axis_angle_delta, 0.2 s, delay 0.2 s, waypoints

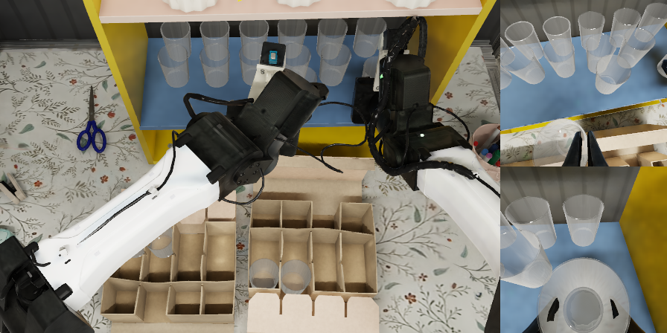R 504 -227 193, 85 -3 -53, -3 -100 0, 46. L 418 -39 238, 74 -12 -66, -18 -98 -2, 5. Camera 2 -8 869, 46 0 -89, -1 -100 0

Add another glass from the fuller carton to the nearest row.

right position: 4.6 -0.3 -0.1; rotation: -0.10 -0.99 -0.13 3.8; gripper: 4.0
left position: 4.6 -0.3 -0.3; rotation: -0.19 -0.77 0.61 2.6; gripper: 0.0
